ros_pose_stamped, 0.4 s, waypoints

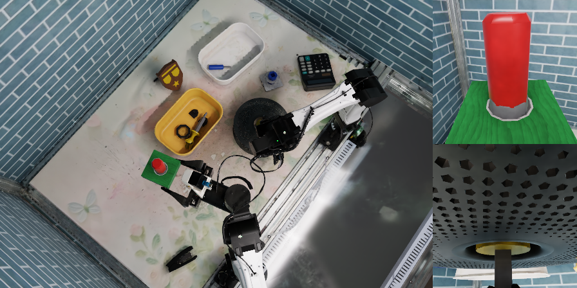R 218 -108 103, 52 -30 -80, 50 86 1, 11. L 276 254 436, 97 24 0, 24 -97 2, 72. Camera 72 344 1417, 17 -21 -96, -79 -62 0
right_pose: {position: {x: 0.2179, y: -0.1075, z: 0.1032}, orientation: {x: 0.248, y: 0.917, z: -0.079, w: 0.304}}
right_gripper: {position: 0.0112}
left_pose: {position: {x: 0.2764, y: 0.2543, z: 0.4362}, orientation: {x: -0.702, y: -0.095, z: -0.702, w: 0.078}}
left_gripper: {position: 0.0719}

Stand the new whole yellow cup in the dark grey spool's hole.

right_pose: {position: {x: 0.2182, y: -0.1070, z: 0.1029}, orientation: {x: 0.248, y: 0.917, z: -0.077, w: 0.304}}
right_gripper: {position: 0.0238}
left_pose: {position: {x: 0.2764, y: 0.2543, z: 0.4361}, orientation: {x: -0.702, y: -0.095, z: -0.702, w: 0.078}}
left_gripper: {position: 0.0310}
